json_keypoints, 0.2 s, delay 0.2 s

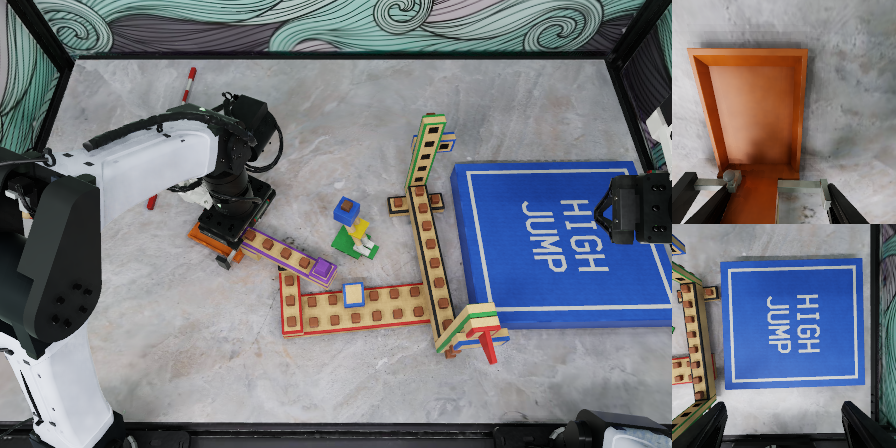R 244 -329 256, 42 0 -91, -1 -100 0, 82. L 336 157 33, -1 0 -100, 88 -47 -1, 66. Camera -3 7 717, 45 0 -89, 0 -100 0
{"right": {"points": [193.9, -328.9, 364.6, 244.5, -278.6, 255.6, 243.6, -380.3, 255.6]}, "left": {"points": [337.5, 156.6, 153.3, 373.7, 136.7, 32.7, 297.6, 177.3, 34.0]}}

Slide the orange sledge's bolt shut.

{"right": {"points": [193.9, -329.1, 364.8, 244.6, -278.6, 255.8, 243.6, -380.6, 255.9]}, "left": {"points": [331.1, 159.7, 156.3, 361.7, 142.4, 36.3, 299.2, 175.8, 36.4]}}
